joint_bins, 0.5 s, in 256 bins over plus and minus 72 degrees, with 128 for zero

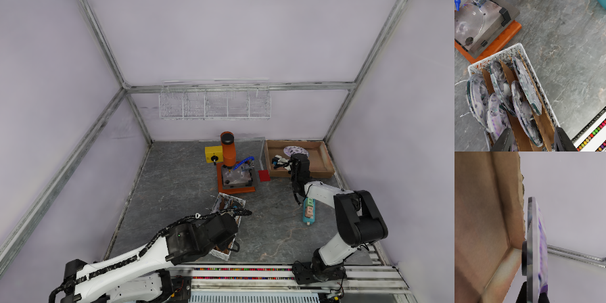R joints 5 94 47 25 26 -84, 465 -339 156, 87 -37 -32, 32 -7 94, 6. L joints -73 64 62 -51 -22 -14, 147 44 217, 51 -42 -75, -75 -65 -15, 35. Camera -93 58 882, 66 -5 -75, -10 -99 -2

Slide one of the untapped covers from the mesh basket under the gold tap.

126 164 176 89 161 158 0 134 145 133 123 139 108 91
